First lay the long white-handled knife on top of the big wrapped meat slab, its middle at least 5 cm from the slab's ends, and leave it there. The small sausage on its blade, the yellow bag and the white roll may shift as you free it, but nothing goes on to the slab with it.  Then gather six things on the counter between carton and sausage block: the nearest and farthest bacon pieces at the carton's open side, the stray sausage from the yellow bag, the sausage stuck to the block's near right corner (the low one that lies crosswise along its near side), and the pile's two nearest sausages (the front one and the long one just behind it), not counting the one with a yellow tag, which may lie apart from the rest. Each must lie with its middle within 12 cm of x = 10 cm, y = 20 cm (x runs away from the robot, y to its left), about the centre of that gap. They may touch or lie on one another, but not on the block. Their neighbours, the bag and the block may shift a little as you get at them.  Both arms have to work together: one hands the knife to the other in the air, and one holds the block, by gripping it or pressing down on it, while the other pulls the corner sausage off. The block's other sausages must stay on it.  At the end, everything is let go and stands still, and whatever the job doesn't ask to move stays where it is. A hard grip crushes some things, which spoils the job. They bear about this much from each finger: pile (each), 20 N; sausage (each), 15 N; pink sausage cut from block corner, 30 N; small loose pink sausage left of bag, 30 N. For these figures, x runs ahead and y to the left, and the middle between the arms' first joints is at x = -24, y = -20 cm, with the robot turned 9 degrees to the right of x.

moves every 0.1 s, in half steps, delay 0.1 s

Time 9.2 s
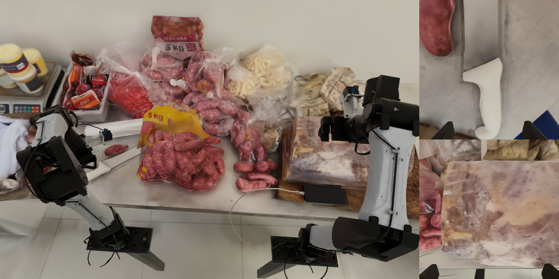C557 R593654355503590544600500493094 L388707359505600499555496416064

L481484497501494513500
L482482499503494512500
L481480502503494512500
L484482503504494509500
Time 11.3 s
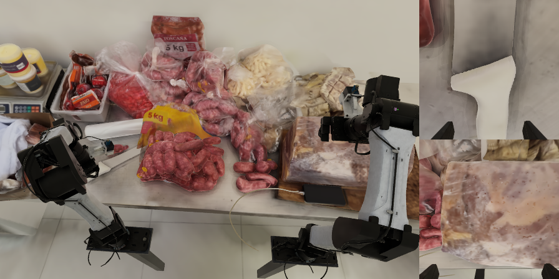C557 R593654355503590544600500493094 L385722357500600501558501419064

L511538500501504493500
L510528498499504494500
L513526494498504495500
L514526492497504493500
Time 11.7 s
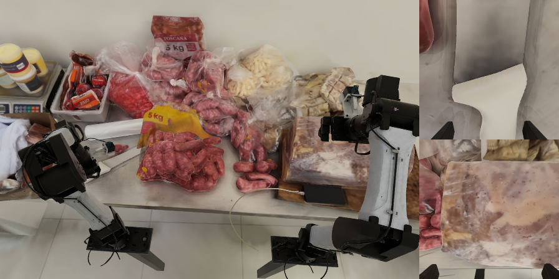C557 R593654355503590544600500493094 L384724358499600504558503419064

L515526489497504493500
L514522492497504493500
L509512496
L503504501499502498460
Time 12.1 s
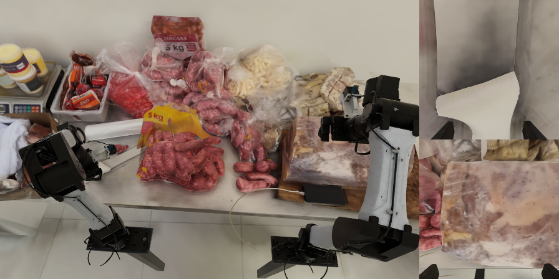C557 R593654355503590544600500493094 L386727356502600502557500418064

L500500500500500500460
L500500500500500500460
L501500497499500498463
L502500499500500500463
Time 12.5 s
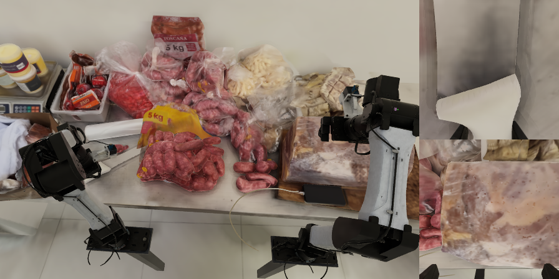C557 R593654355503590544600500493094 L386727357502600502557500418039

L502500499500500500463
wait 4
L500498496498498501490
L499494494
L496490482496494502490
L491486471497490503490
L483484442495482504490
L475484419495474504490
L468480400494470505490
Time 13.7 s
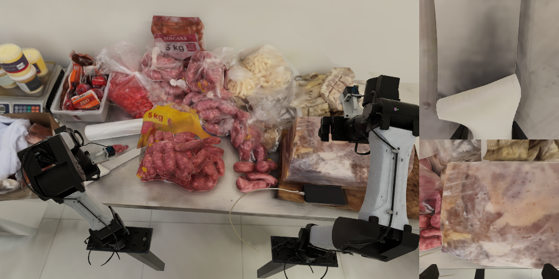C557 R593654355503590544600500493094 L385727350503600501562499422039

L466476395492470506490
L469464393488472508490
L471456392484476509490
L477436401480478514490
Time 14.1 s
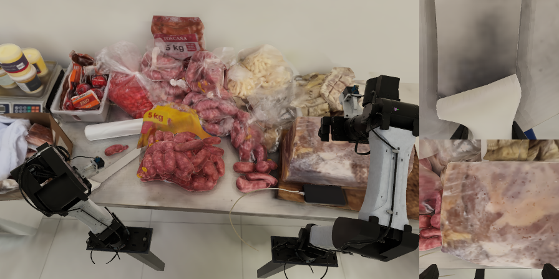C557 R593654355503590544600500493094 L380724332502600497577497436038

L483422404476480515490
L496402423475486513490
L502386437476490511490
L502366460487496506490
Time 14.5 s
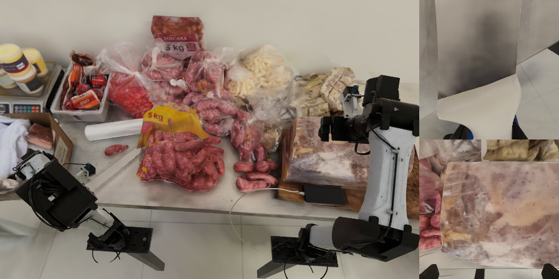C557 R593654355503590544600500493094 L379711322498599488580495441038

L502356471498496501490
L496350476509496496490
L491350480516496493490
L495378485516496493490
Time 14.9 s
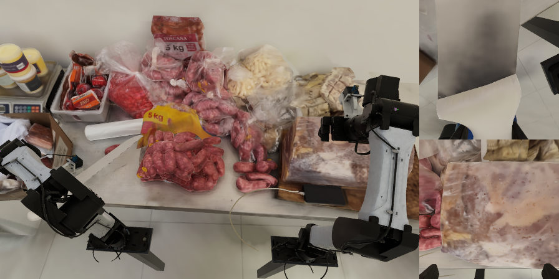C557 R593654355503590544600500493094 L375692320496600493583499444038

L500408489515498493490
L512452492507502492490
L513474494503502492490
L508482499
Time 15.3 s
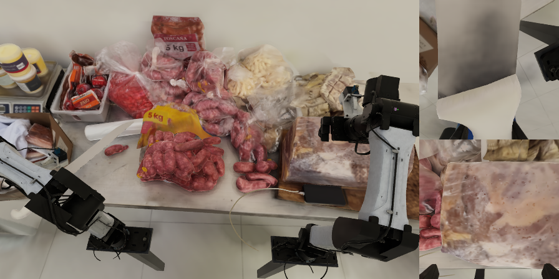C557 R593654355503590544600500493094 L375683319500600498583499444038

L503482501
L498480501
L496480502504498505490
L498484501
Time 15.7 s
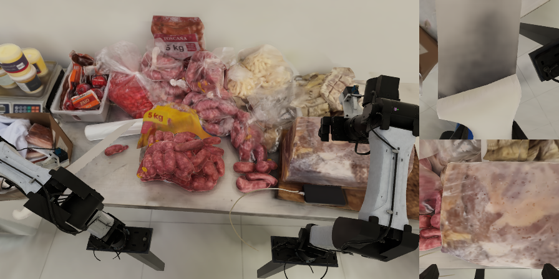C557 R593654355503590544600500493094 L375682319500600498583499444038

L500490500
L502494499
L500494500
L500494500
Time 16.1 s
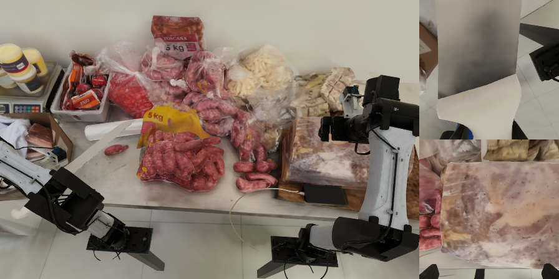C557 R593654355503590544600500493094 L375681319500600499583499444038

L500496500
hold
hold
hold
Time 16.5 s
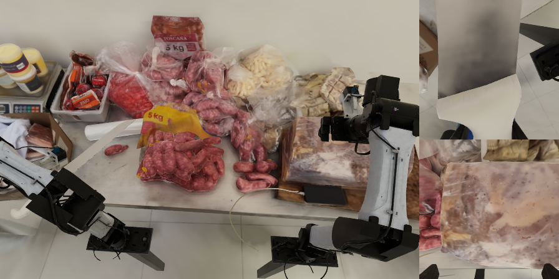C557 R593654355503590544600500493094 L375681319499600499583500444038

hold
R496494502508504488500 L518502510499494498490
R493488503515506476500 L537500518501488497490
R449486494528496461500 L580500541503488497490
R414480489539486451500 L617504559502490495490
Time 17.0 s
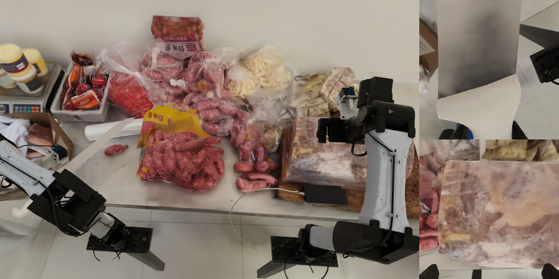C557 R589655354509588546600492496094 L378680322497600501584502446038

R383476485547476448492 L645510568503492492490
R381472490553476447492 L650512570502490490490
R377472501556476448491 L647512572500488491490
R372474508557476450495 L643512574500486491490
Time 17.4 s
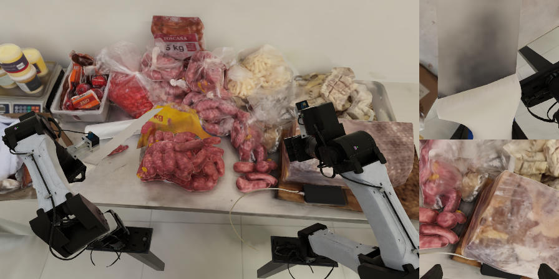C557 R562655348513574566591465522085 L403679335500600504579503439038

R365476513560478453493 L641514574501486493490
R358482516563476454495 L639512580502486495490
R352496517563474456493 L639508589503486497490
R345502517562472459495 L639504598507488497490
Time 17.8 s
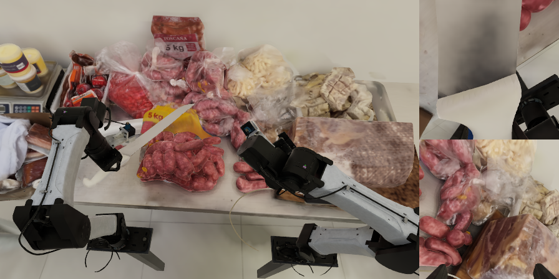C557 R536658347511554584571437532077 L427680344503600501575498434038

R340498515563470460493 L641502599509488496490
R335492513562468463495 L641504594509490496490
R345496506561466461493 L643504593507494497490
R355500500559466460495 L644506591508496499490
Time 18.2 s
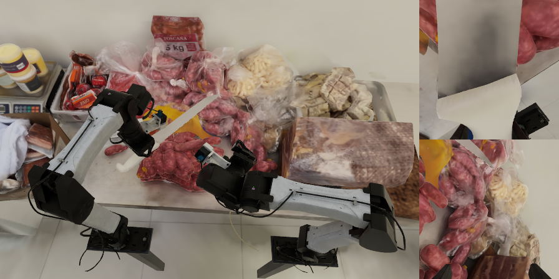C557 R508666348499528596541413526068 L453680358505600502574498433038

R358514496557464452492 L643506589510498498490
R345530493557462446494 L640508586510500498490
R334546492557460441493 L612506572510500498490
R325558491556458440500 L584508559508500499490
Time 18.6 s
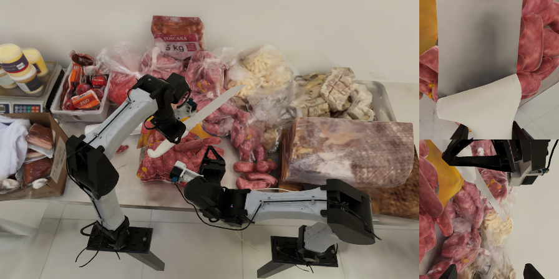C557 R490674348488512598514402514059 L474680371508600506572498430038

R346548490549462449500 L543510533
R372532490543466463500 L519508518
R416490490532476483500 L509508509
R457444493521486508500 L509508509
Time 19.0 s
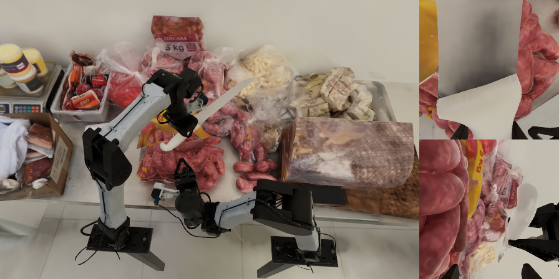C557 R474689348475505597484401501058 L477680372508600505572498431038

R478428495514494520500 L509508511
R486446493508496518500 L510510513
R490462493506496513500 L510510513
R490466493505496511500 L508508512
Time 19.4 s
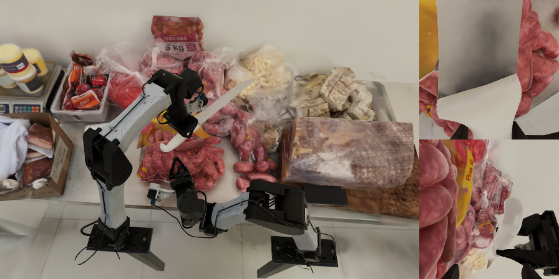C557 R473684348474500597488401496058 L478680372508600505572498431038

R491470495503498512500 L503504512
R494478496502498510500 L501500508
R498486496501500506500 L498498505
R502494499
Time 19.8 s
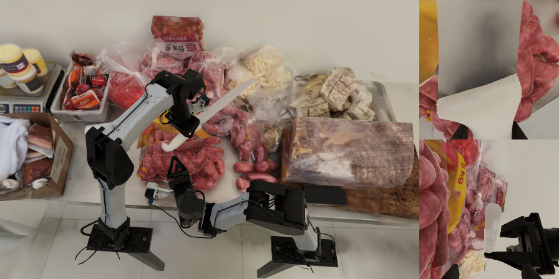C557 R471681347473497596493400495058 L478681374507599507572499431038

hold
hold
hold
hold
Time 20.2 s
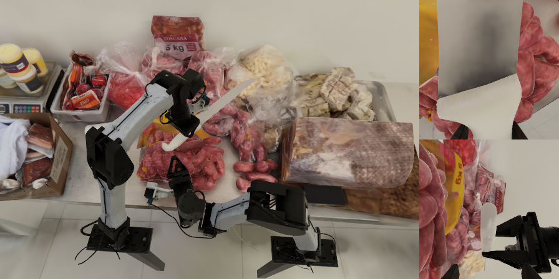C557 R471680347473497596494400495058 L478681374507599507572499431038

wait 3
R491506515498498496500
R483508530498494496500
R477506556
R475508581499498498500
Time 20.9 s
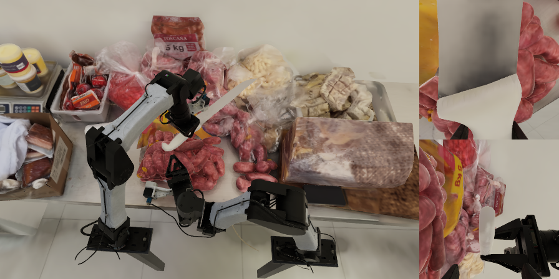C557 R470678350472496596494400494058 L478681374507599507572499431038

R478514582
R476528572498500495500
R479542545496496491500
R481538531497496493500 L500502491
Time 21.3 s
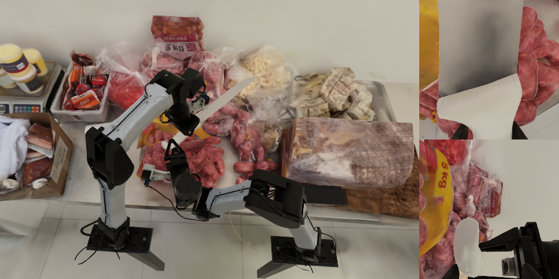C557 R468675362474495596496400494058 L478681375507599509572501431038

R489536518497498493500 L500502491
R489538509497498493500 L502502495
R491538509497498493500 L502502495
R493538508497498493500
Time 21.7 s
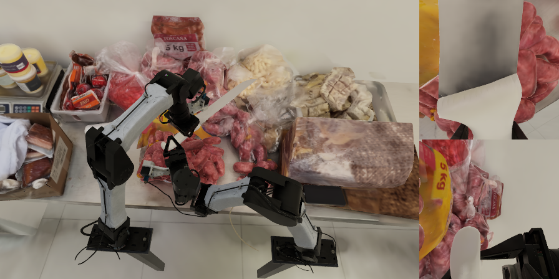C557 R468675363474495596496400494058 L478681374507599507572500431038

R492538506497498493460
R494534505497498493460
R498520505498500496462
R499500503501500502480
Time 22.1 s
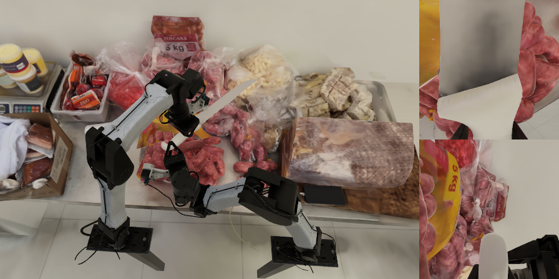C557 R467680363473497596493400495021 L478681374507599507572500431038

R498500501500498500481
R498500501502498499481
R498500501502498499481
hold
hold
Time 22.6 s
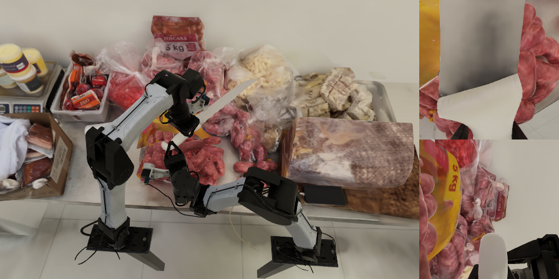C557 R467680364473497596493400495020 L478681374507599508572500431038

hold
hold
hold
hold
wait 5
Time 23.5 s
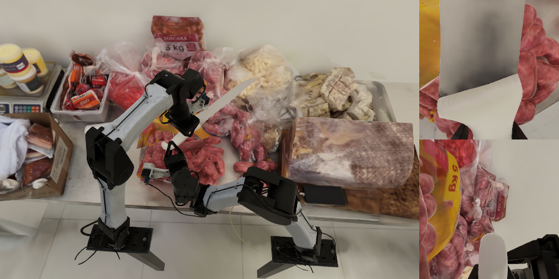C557 R467680364473497596493400495020 L478681375507599508572501431038

hold
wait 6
L501500497498500501514
L501500497498500501510
L501500497498500501508
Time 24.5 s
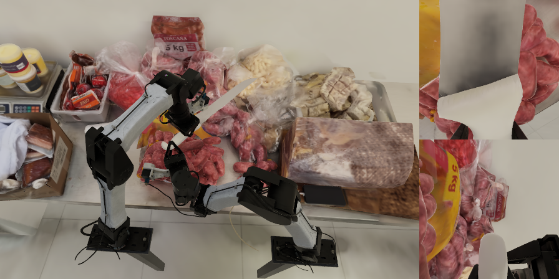C557 R466680364471497596492400494020 L478681374507599507572500431048

R504498500 L500500504
R504496500 L500500504
R503496501
R504496500 L497486499498500501524
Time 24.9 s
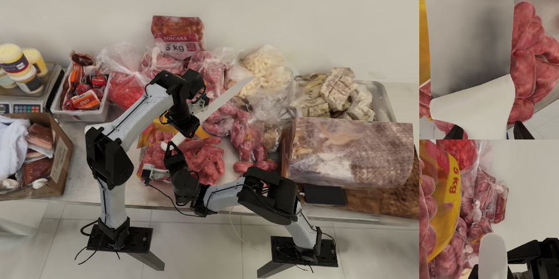C557 R466680364471497596492400494020 L478681374507599507572500431047

R504496500 L492474493496500502524
R507498501499506503490 L496444500507504497518
R511500504497508503490 L495428509516506493505
R529492507495514502490 L492428517521514488500
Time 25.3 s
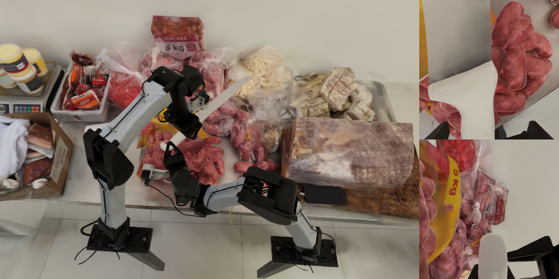C557 R466681364470497595492400495020 L479672372511599508571498430074

R547484507495518502490 L489430520523522487500
R585458508494526505490 L485448524521532488500
R618428508493532510490 L484464533519538489500
R644396514497540517490 L480484544520546491500
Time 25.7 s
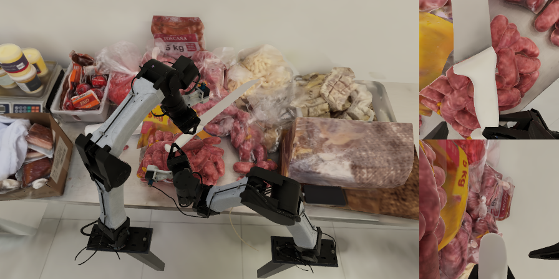C557 R476678364478502597490401500020 L478665372519598511560497420074

R658386514500544520490 L484492551521552493500
R665416515500548515490 L490510560523564496500
R671450515498550505490 L494526564522574499500
R677472519499554503490 L490548570521580508500
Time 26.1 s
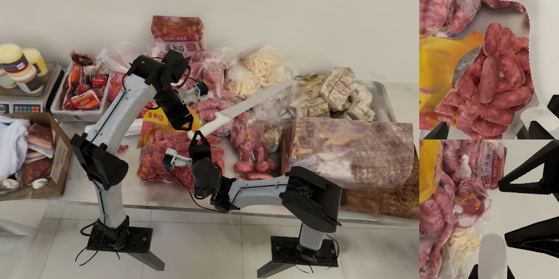C557 R499665367498500600497400500020 L476665376526596510534501406074

R682480519498554501490 L493564578520584511500
R678486516499554498490 L495570581522586510500
R675488513498552496490 L497566580524588509500
R668492512498548496490 L494564579526588508500
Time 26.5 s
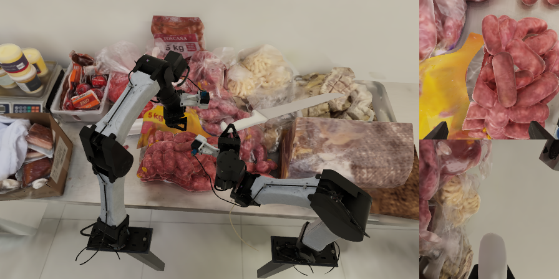C557 R527663371524500597497400501020 L476675384525597505494506400074

R662496513498542495490 L494562579525590506500
R652508510498536495490 L493566578526588508500
R639518507497530493490 L492568578526588508500
R618526504497522493490 L489568573524582509500
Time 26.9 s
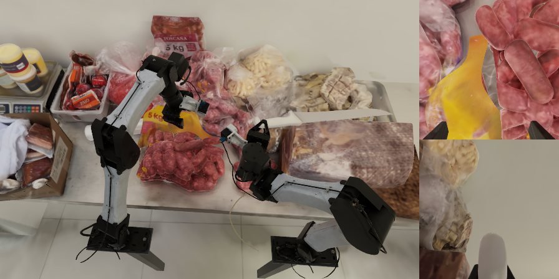C557 R550664373542501591496400502020 L477682391524597503459514410074

R600526503499516494490 L489566573521574508500
R566526501501510497490 L489558562519558507500
R541528499501504497490 L487548554514542507500
R519520498 L485536540511526506500
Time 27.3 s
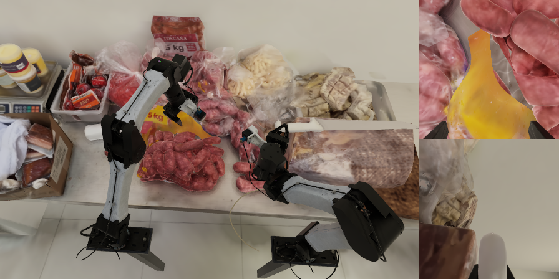C557 R564671373549501587493400505020 L477689397524597503432519430074

R507518501501500497490 L484526533509514505500
R503510501499500498536 L482524528505506506500
R504504500502502499536 L481524526505502506500
R505500498502502499528 L481524526502500505500
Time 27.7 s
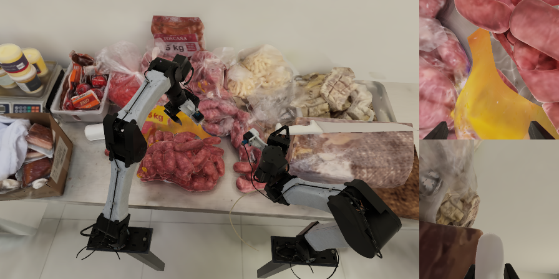C557 R564673374548501588492400505054 L478689398524597504428520433074

R505502498 L480524524502500505500
R505508498 L481524522502500505500
R507510497 L488516517
R505512498 L495508509
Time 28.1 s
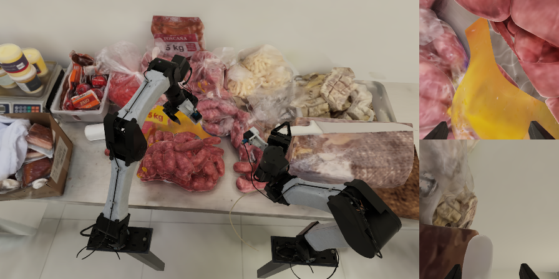C557 R564672374548500588493400504054 L475692401522597505428520434074

R505510498 L500504500
R502508499
R502504499 L501502497
L500502496
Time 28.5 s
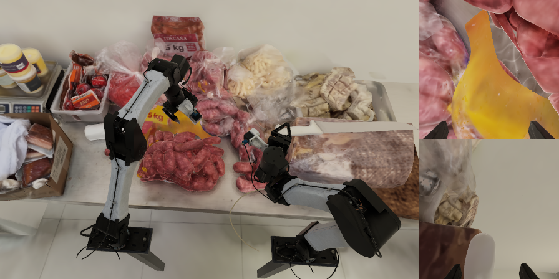C557 R564673374548500588492400505054 L475692402522597506428520434074

L500502496
L500502496
L501502497
hold
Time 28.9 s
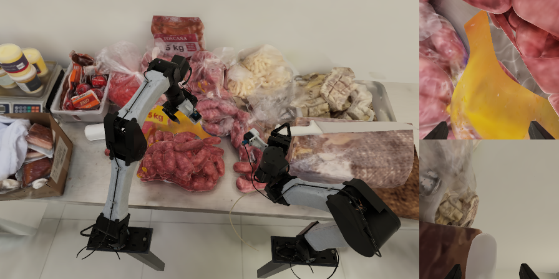C557 R564673374548500588492400505054 L475692401522597505428520434074

hold
R490502498498496501500 L500502500497482503500
R479502496498490501500 L496506502496466506500
R456502489497476499500 L496512495494444511495
R434498481498466501500 L495518489492430517495
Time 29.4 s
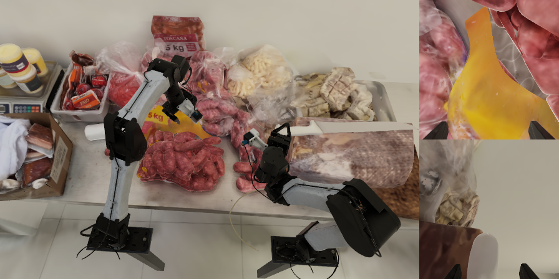C557 R562674373545501589491401506054 L474695401517598505438514423072

R421492476501458502500 L501516488495422518495
R419488475502458504500 L503506492498418516495
R436492481501466502500 L506508504503422512495
R450494486501474502500 L508514514507426510495
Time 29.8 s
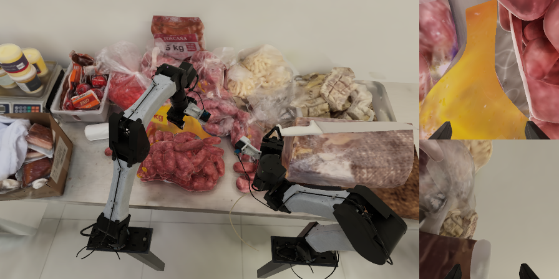C557 R552673369529501596491400503054 L475698399508600505463507407066

R470496492501484502500 L507540515506442508495
R480496496501488502500 L507570510503458507495
R488496497501492502500 L502594510500474504500
R489494496501492502500 L503596516502484504500
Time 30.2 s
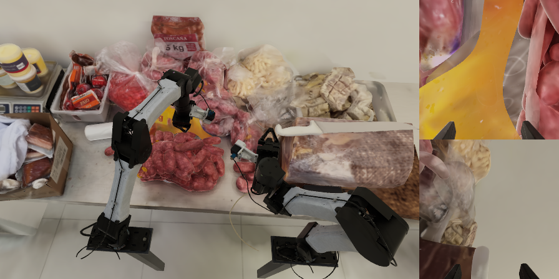C557 R550673369525501597490401503054 L475707398501600505484505401060

R490494498501494502500 L507584525504490500500
R490494498501494502500 L504588524503494501500
R490496498 L502594519499494503496
R493498499 L502602514
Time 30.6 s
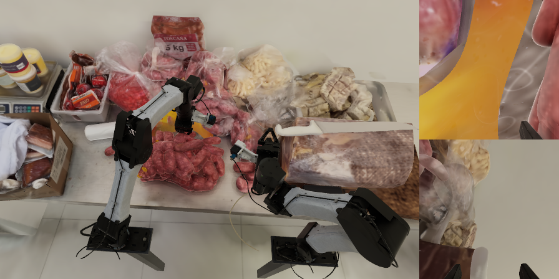C557 R549672369523501597491400503054 L476713400501600508487508401055

R496498500 L499600513495496502495
L499596512494498501495
L498592510492498501495
L497584508494498501495
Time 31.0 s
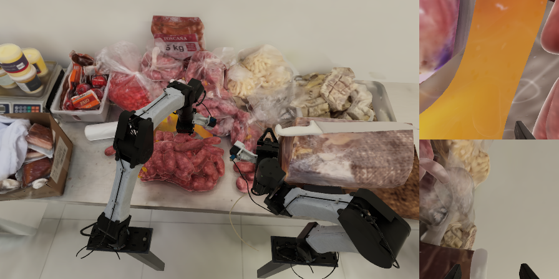C557 R548673369522501598490401503054 L476717400500600507487507401046

L497576508494498501495
L497570508496498500495
L496566506
L496560506
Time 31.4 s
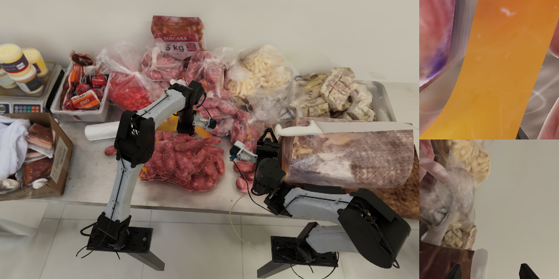C557 R548673369522501598491400503054 L476720400500600507488507401039

L498552510496498500495
L497548508496498500495
L497538508496500500495
L495538504496500500495
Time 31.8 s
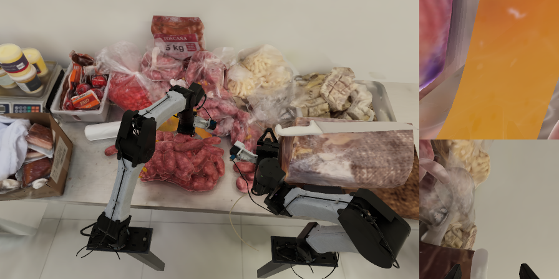C557 R548673369522501598491400503054 L476721400500600507488507401034

L495538504496500500495
L495538502496500500495
L495538502494500501495
L495538502494500501495
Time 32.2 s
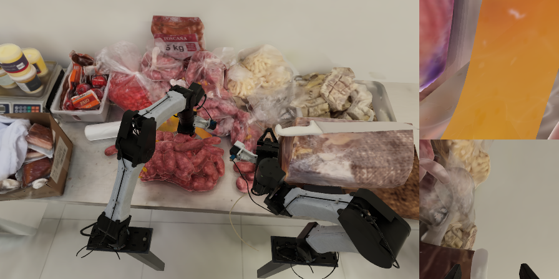C557 R548673369522501598491400503054 L476721401500600507488507401029

L495538502494500501495
L495538502496500500495
L492528497493498503508
L489520490491498504500
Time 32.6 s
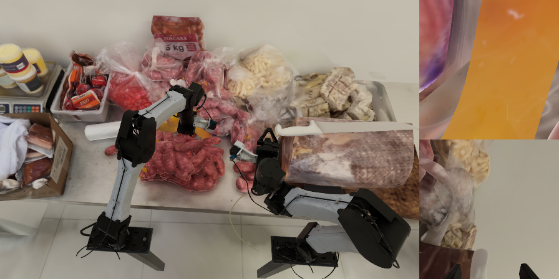C557 R548672369522501598491400503054 L476721401500600507488507401028

L489496485491500504500
L490472483492500501500
L495436478494500496500
L501400482500502491500
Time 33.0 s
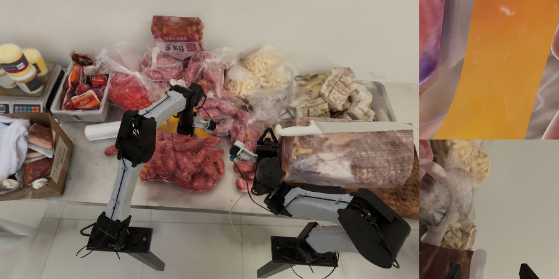C557 R548672369522501598491400503054 L475720398499600502488502401028

L506366493511502480500
L506336493517502470500
L504342498519500469500
L502362505520500471500
